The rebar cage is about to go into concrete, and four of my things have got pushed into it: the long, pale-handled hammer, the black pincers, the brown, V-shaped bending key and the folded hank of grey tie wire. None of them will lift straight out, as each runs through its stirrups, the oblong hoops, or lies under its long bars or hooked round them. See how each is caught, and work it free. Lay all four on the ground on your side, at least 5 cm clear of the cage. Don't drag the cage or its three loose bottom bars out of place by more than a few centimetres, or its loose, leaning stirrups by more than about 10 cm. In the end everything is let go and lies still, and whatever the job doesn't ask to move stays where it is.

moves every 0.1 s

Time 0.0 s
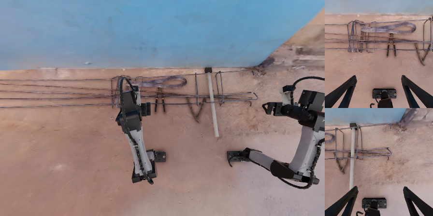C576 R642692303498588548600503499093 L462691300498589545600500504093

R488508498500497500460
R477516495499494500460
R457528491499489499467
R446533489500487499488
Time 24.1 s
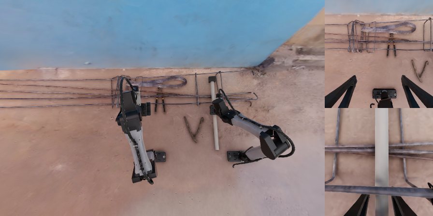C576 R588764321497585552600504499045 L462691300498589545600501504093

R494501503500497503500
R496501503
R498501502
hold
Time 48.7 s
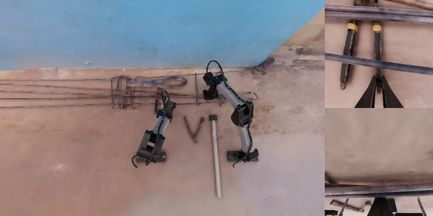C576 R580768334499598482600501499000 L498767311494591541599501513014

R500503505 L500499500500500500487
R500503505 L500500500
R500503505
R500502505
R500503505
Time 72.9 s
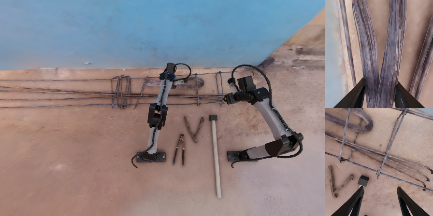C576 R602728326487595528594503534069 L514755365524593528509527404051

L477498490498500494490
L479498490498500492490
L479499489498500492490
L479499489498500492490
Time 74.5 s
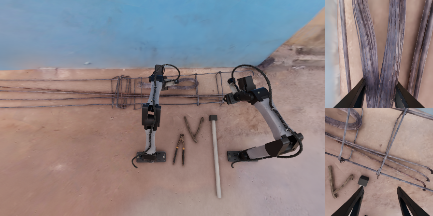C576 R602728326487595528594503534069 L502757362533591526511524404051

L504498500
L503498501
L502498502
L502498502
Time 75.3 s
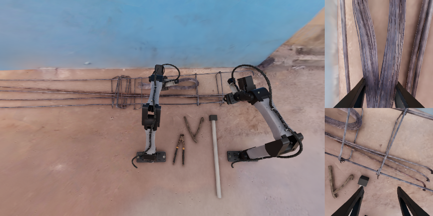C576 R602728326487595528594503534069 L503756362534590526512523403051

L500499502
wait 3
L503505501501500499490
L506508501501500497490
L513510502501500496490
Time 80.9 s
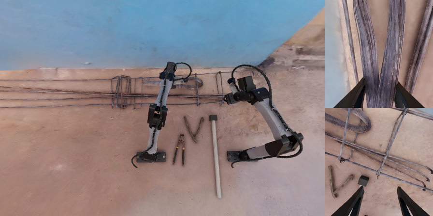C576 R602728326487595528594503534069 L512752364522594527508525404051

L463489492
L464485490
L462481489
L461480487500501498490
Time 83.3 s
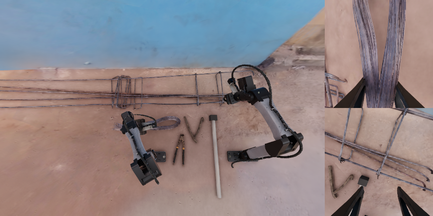C576 R602728326487595528594503534069 L465754285529593522516518403051

L506533488502501495490
L509527493501501495490
L511524493500501494490
L512518492499500494490
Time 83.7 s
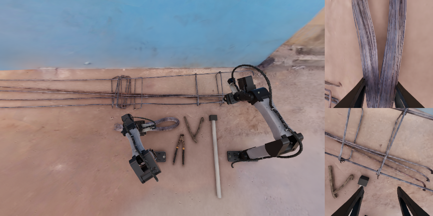C576 R602728326487595528594503534069 L464760285529592525515521403051

L512513490498500495490
L511510488497500495490
L511509486496500495490
L512509486496500495490
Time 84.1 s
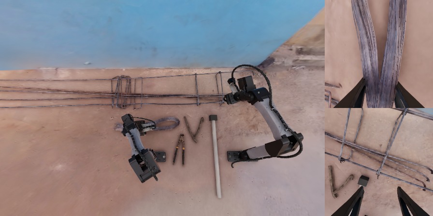C576 R602728326487595528594503534069 L465761285530592526515522404051

L512509486496500495490
L510508487496500495490
L508506488496500496490
L505503491496500498490
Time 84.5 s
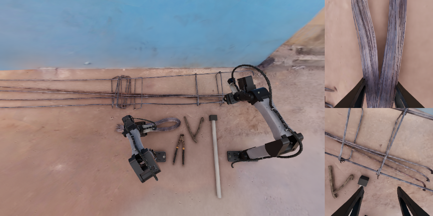C576 R602728326487595528594503534069 L466763284532591525516521404051

L504502493497500499490
L503501494497501499490
L503501495
L502501496
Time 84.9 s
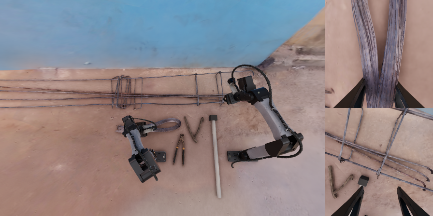C576 R602728326487595528594503534069 L467763283533591524517519403051

L501501498
hold
hold
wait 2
L499500500500500501525
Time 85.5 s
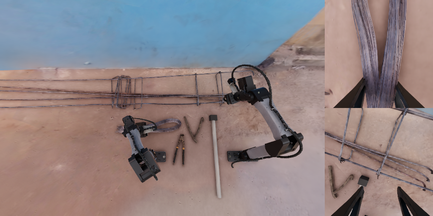C576 R602728326487595528594503534069 L467764282534591523517518403051

L499500500500500501525
L499500500500500501522
hold
hold
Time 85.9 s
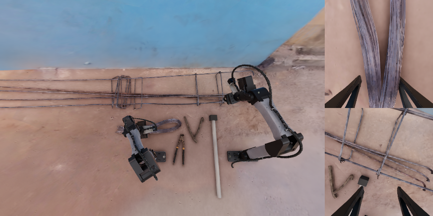C576 R602728326487595528594503534069 L467764282534592522516518403074

hold
L497489500
L495478499
L493461499
L490448500502498500500
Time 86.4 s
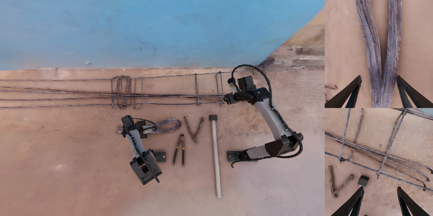C576 R602728326487595528594503534069 L466757282533592523516519403074

L494439501500495500500
L500436501498492498500
L506442501497490497500
L507448500496489496500
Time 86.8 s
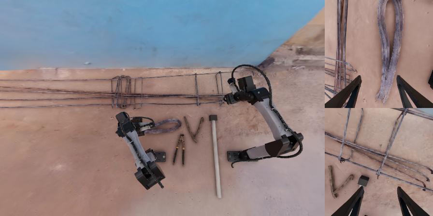C576 R602728326487595528594503534069 L464738285529591528520523405074

L508462498496490496500
L505470499496491496500
L504482498497493497500
L502489499498494498500
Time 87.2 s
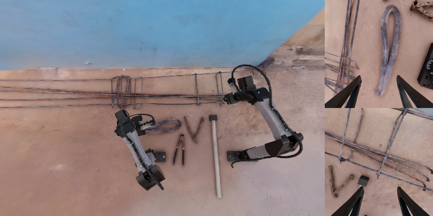C576 R602728326487595528594503534069 L465730284530591527527519406074

L501494500499496499500
L499495502500497500500
L498495503
L498495503
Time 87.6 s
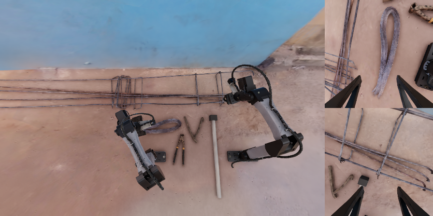C576 R602728326487595528594503534069 L466730284531592526529517406074

L498495503
L498496503
L499497502
hold
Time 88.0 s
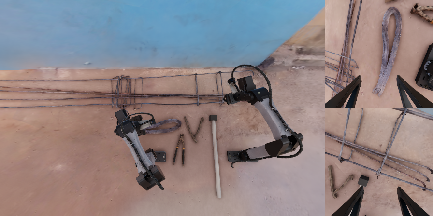C576 R602728326487595528594503534069 L465728285530591527530518406074

hold
hold
hold
hold
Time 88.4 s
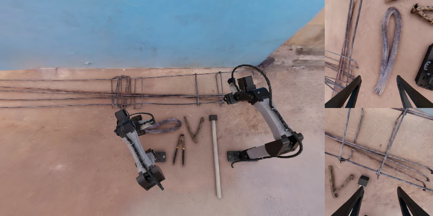C576 R602728326487595528594503534069 L465728285530591527530518406074

hold
hold
hold
hold
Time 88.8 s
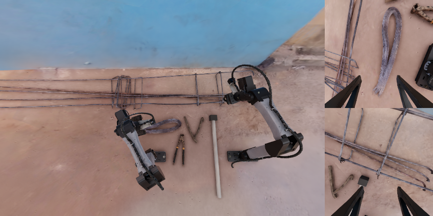C576 R602728326487595528594503534069 L465728285530591527530518406074

hold
hold
hold
hold
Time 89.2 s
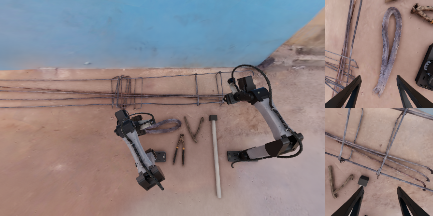C576 R602728326487595528594503534069 L465728285530591527530518406074

done
